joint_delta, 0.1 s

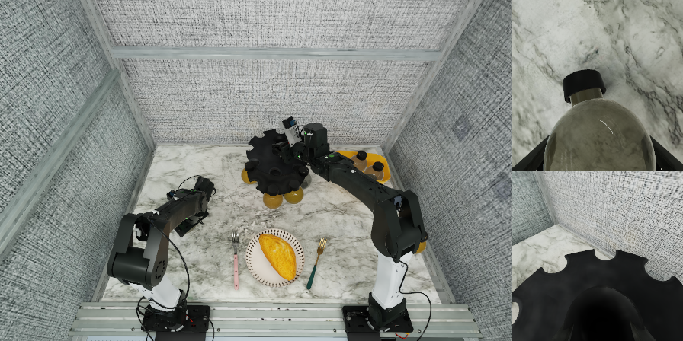R joints 24 113 94 -4 -15 -5, 519 -18 252, 70 60 -39, 65 -76 -1, 38. L joints -11 94 55 -44 -27 -59, 301 324 58, 19 43 -88, 77 -62 -13, 79. Camera -126 66 888, 63 0 -77, 0 -100 0

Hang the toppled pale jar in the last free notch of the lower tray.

R500499500495496497494 L458479477484477436495
